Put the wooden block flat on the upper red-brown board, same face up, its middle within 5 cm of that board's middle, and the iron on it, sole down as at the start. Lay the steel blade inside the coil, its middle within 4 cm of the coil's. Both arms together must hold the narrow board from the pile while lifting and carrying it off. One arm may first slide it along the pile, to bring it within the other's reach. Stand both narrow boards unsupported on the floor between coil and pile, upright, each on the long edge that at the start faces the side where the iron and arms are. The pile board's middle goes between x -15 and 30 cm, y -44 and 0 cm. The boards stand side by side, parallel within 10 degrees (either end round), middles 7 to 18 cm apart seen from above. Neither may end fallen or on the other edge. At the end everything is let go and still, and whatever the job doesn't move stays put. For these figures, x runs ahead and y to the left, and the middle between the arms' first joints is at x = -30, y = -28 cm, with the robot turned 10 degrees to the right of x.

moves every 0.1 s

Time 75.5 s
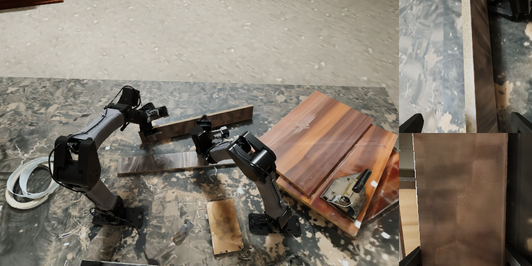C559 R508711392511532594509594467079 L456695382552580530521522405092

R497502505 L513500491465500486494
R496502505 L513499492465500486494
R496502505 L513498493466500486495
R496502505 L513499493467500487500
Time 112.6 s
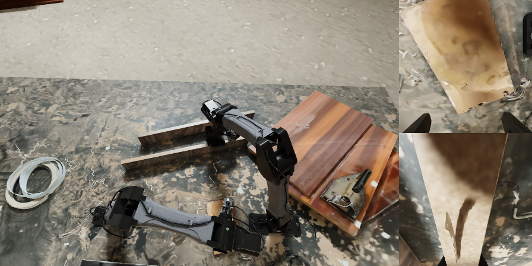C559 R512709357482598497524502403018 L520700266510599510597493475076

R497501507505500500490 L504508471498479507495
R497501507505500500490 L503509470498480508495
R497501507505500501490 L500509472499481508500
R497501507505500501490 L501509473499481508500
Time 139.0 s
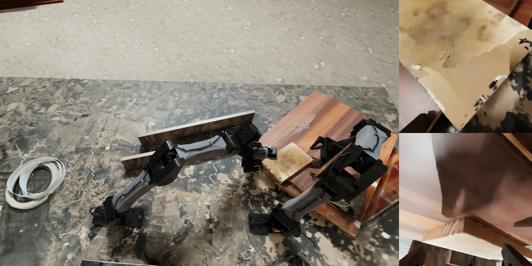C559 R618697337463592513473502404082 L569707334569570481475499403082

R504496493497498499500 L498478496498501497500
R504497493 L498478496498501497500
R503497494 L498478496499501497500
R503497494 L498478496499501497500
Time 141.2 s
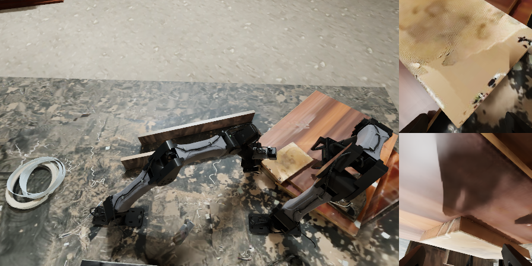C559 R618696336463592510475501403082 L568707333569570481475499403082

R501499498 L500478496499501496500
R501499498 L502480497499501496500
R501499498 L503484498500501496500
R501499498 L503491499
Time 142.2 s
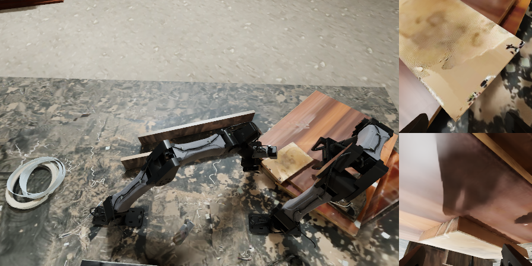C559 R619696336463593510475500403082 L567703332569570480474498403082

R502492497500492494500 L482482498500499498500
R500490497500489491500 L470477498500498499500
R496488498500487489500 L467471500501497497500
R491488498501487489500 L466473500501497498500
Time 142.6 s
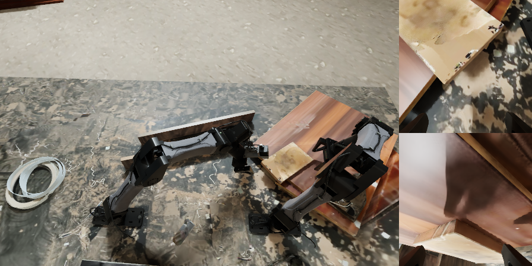C559 R619696334468595505483499401082 L555699331567572480477495403082

R486486498502486488500 L466479500501496499500
R487488497502489490500 L476486501501497499500
R481493494501489490500 L474490501501496501500
R477497493501489490500 L470490502501494502500
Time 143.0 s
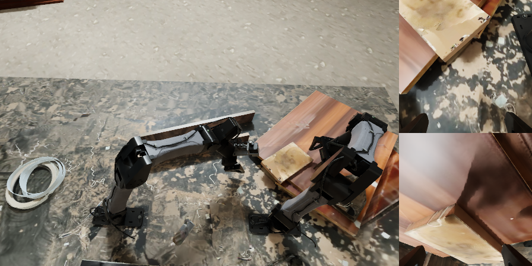C559 R615693333475597501494499400082 L545693330566573482480494402082

R473499493501488489500 L463489501500493504500
R481497497503490489500 L470489503501494504500
R483498498504490488495 L468491506501493505500
R482500497504490487495 L463499506500493507500
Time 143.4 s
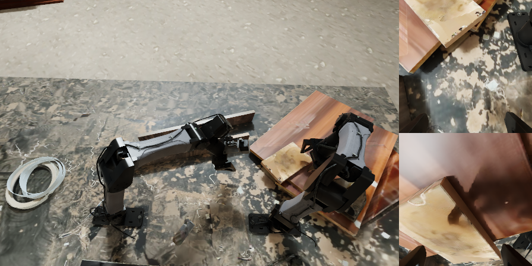C559 R606692330482598496506498400079 L534687330566574485485493401082

R476501496504489487500 L454504506499492509500
R482499499504492488500 L463503506500493507500
R483499499505493488500 L464503507500493507500
R482500498504493488500 L462505508500494508500
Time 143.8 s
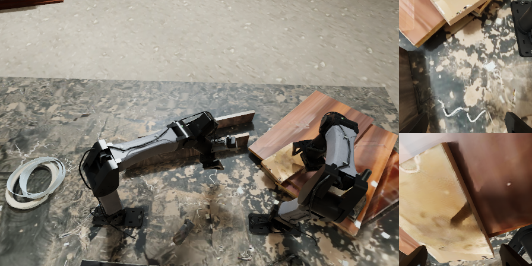C559 R598692328490599494519496402078 L522686331563577488492491401082

R477501496504492487500 L456508510500493509500
R483500499505494489500 L463508510500495508500
R484500499505495489500 L464508511501495508500
R483501498505495488500 L463509513501496508500
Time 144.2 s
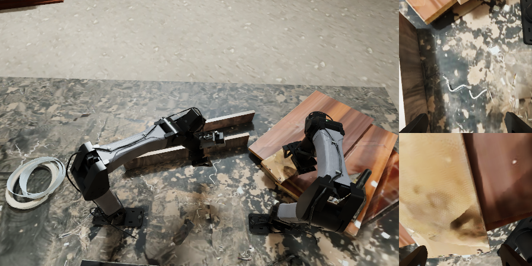C559 R591692326499600493530494405078 L511685335559580491500489401082

R480502498505494488500 L460512513500496509500
R479501497506494488494 L457511514500495509500
R479501497506494488494 L456511514500496509500
R482501498505495489500 L462512510500497509500
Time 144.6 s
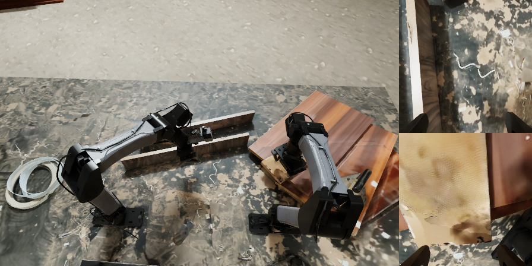C559 R582692324509599494542491410072 L498686340555583494508488401082

R482501497505495490500 L461512511500497509500
R482501496505496489500 L459513511500497509500
R484502494505497491500 L463512509500498509500
R482501493504496490500 L461511511499498509495
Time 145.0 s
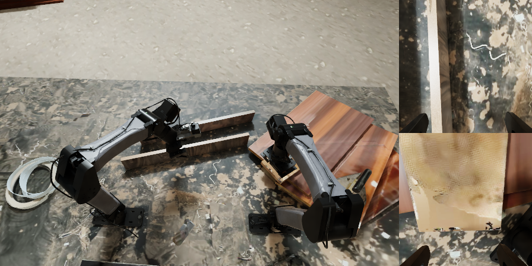C559 R575692323517598496550488414072 L487687345552586497514488402081

R481502492504496490500 L462510511499498509495
R482502493503496491500 L466510510499498508500
R492502494503501493500 L470511509499499508500
R501503495502504495500 L475511506499500507500
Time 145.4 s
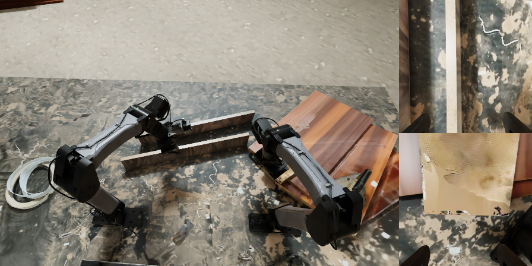C559 R569692322522597500555487418072 L479688349548588498519488403078

R504503496502504496500 L477512506499500507500
R502504497501503497500 L479512506499500507500
R502504497501502497500 L484512504499501506500
R502504497501501497500 L489515501499501505500
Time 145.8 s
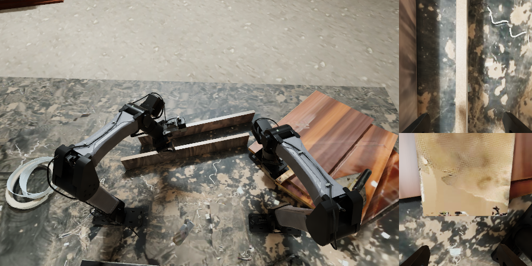C559 R569692322523597500553487416072 L473689351546589500521489403078

R502504497 L493517499499502505500
R502504497 L494520498499501505500
R502504497 L495519500499501504500
R502504497 L496519502500501503500
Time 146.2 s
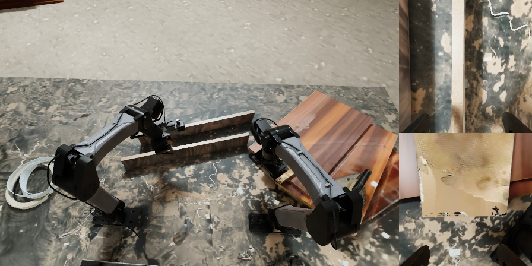C559 R569692322525597499553486416072 L471692349544590497521486403078

R501503497 L498516504501501503500
L498514505501501502500
L499511506502501502500
L499510505501501502500
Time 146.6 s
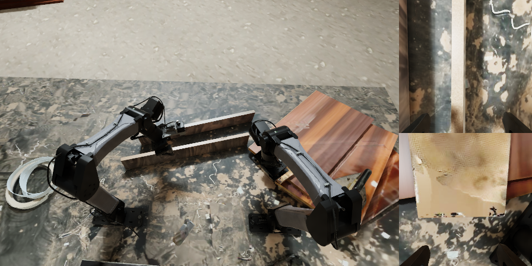C559 R569693321526597499552485416072 L471694349544590497522486403078

L499510505501501503500
L498510504501501503500
L498510504501501503500
L499510504501501502500
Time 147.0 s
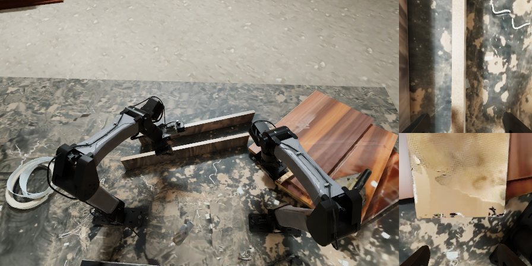C559 R569693321526596499552485416072 L471694349544590497522487403078

R500499502 L499510504
R500500502 L499510504
L499509504501501503500
R500500502 L499509504501501503500
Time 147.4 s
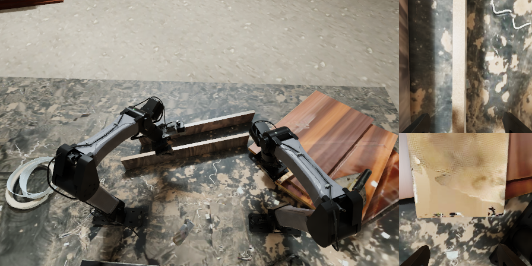C559 R569693321526596499552485416072 L471694350543590498522487403078

R499500502 L498509503
R499500502 L499508503
R499500502 L499508503
R499500502 L499508503
R500500502 L499508503
R500500502 L499508502
R500500502 L499508503
R499500502 L499508502
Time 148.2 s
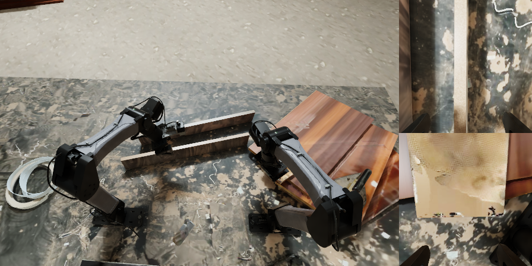C559 R569693321526596499552485416072 L471694350543590498522488403078

R499500502 L500508502
R500500502 L500508502
R500500502 L500508501
R500500502 L500508501
R495509504 L501516504
R490518506500498501500 L502524506
R491523505 L502530505499501502495
R494525505 L501534504498501502495
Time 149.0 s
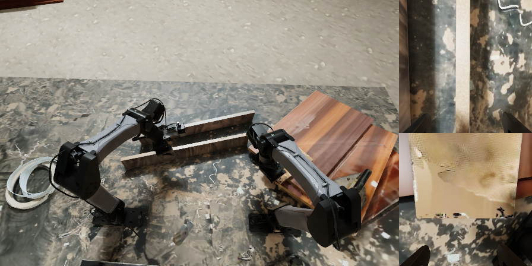C559 R568697321526597500554486417072 L471698351542591498521488403074

R500523506 L501531503499501501489
R504520507500500500500 L501528504500501501491
R511513513501500499500 L501527503500501501487
R518508518501500498500 L501527502500501501492
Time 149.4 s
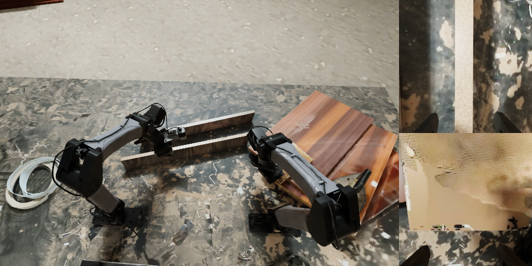C559 R570702322526597502552487416072 L471705350542591498521488403059

R522506525501503498500 L500523501500501501460
R522506529500504497500 L500517500500501501460
R521506534500507497500 L500511501500501501461
R521503539501509497500 L500509501500501501481
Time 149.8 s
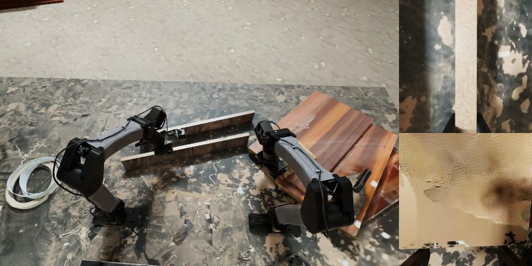C559 R576704328528596498545485412072 L470708350542591498521488403018

R521501542503510498500 L500509500499501501483
R522500542504511498500 L500509500499501501483
R523501541503511497500 L500509500499501501483
R523502541503512497500 L500509499
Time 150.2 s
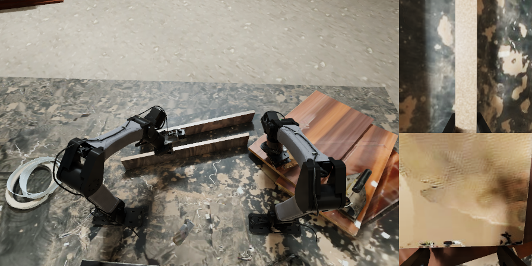C559 R582705339529596495534485407072 L470708350542591498521488403018

R526502540503510497500 L502502500500501500490
R530502538503509497500 L503496500501501499490
R534501534502506498500 L505489503502501498490
R537501532501503498500 L507483507502501497490
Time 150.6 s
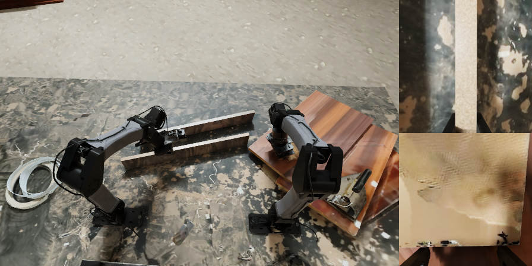C559 R590706348530595494524486404072 L470708350542591498521488403018

R539501530 L508480509506501497490
R540502529 L509478512509501497490
R540502529 L509478511513500498490
R540503529501497499500 L509477510517500499490
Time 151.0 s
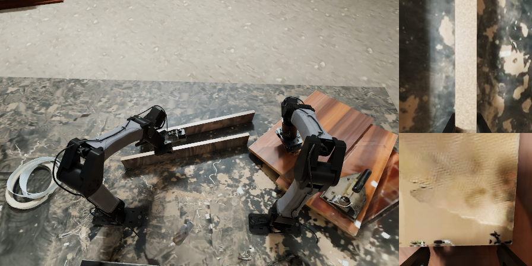C559 R600706354530595494522486403072 L470707351542591499521489403018

R540503530501497499500 L509477508520499499490
R541504530501497499500 L510479505519499498490
R537504528500497499500 L511484505516498497490
R534504525500497499500 L511488507513498496490
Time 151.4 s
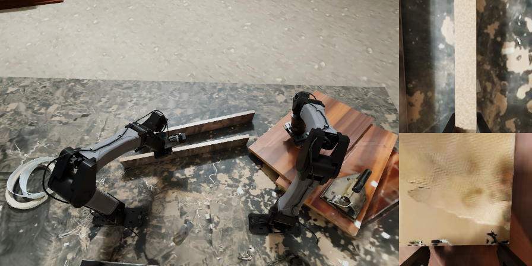C559 R612706362531595495522487403072 L470707349538592511520503402018

R523504517499497500500 L511492509510498496490
R515504510499497501500 L510494509508499496490
R502501504498497502500 L508496508507499497490
R494499500498498502500 L506499506506499498490
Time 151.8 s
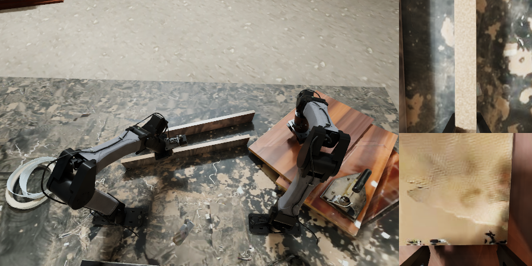C559 R615706364531595495523487404072 L471708349539591514520506402018

R488492500498498503500 L504502504504498499490
R485487498498499503500 L502504503503498499490
R485485499498499503500 L502505502502498500490
R488481502 L501506502
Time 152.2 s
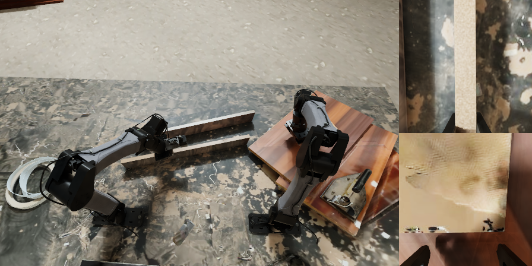C559 R612705363530595493525485404072 L471708349539591515520507402018

R492479503 L501507501
R494480503 L500507501
R494482503 L500508501500498501490
R494484502 L500509500
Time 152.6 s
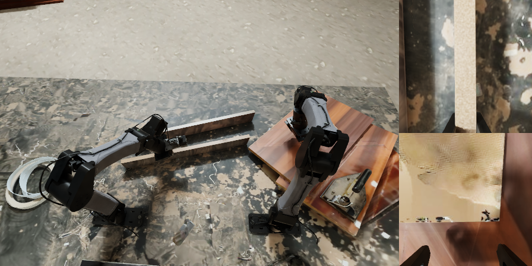C559 R611700364530595493525485404072 L471708349540590515520508402018

R494484503 L499509500
R494485502 L499510499499498502490
R494487502 L499510499499498502490
R495491501 L499510499499498502490
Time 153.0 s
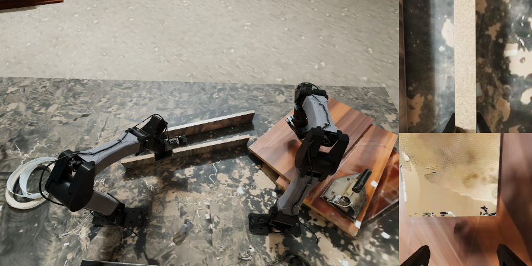C559 R611697364530595493525485404072 L471708349540590515520508402018

R496494501 L499510499499498502490
R496495501 L499510499499498502490
R496495502 L499510499499498502490
R496495503 L499510499499498502490
R497495503 L499510499499498502490
R497495503 L499510499499498502490
R496496503 L499510499499498502490
R496496503 L499510499499498502490
R497496503 L499510499499498502490
R497496503 L499510499499498502490
R496496503 L499510499499498502490
R496496503 L499510499499498502490
R502486493501497502500 L499509499499498502490
R508476483501495502500 L498508499499498502490
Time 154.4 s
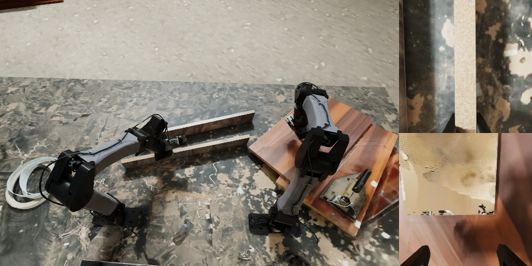C559 R611696364530595493525485404072 L471708349540590515520508402018

R513467474501492501500 L498507499499498502490
R511472475500493502500 L498506499499498502490
R512474472499492502500 L499506499499498502508
R513477472497490502500 L499506499499498502500
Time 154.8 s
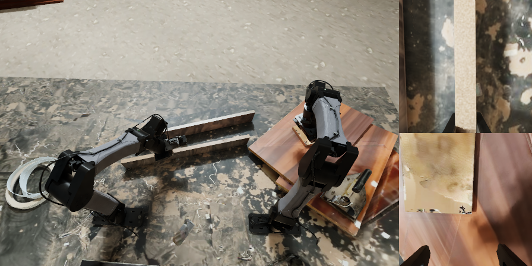C559 R615686357532595498530488405072 L471708349540590515520508402018

R515475468497489502500 L499506499499498502500
R517470466498488502500 L499506499499498502514
R517470465498487502500 L499506499499498502500
R515474467498487503500 L500505500499498502496
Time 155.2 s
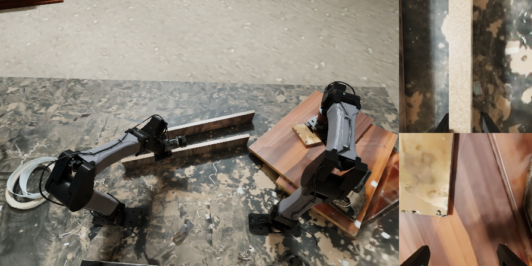C559 R622677347534594501536487408072 L470709348538591516521508403028

R515479467497486503500 L501503500500499501491
R516482467498485504500 L502501500
R515484469499485504500 L502501499
R514488467500485504500 L502500499499501500506
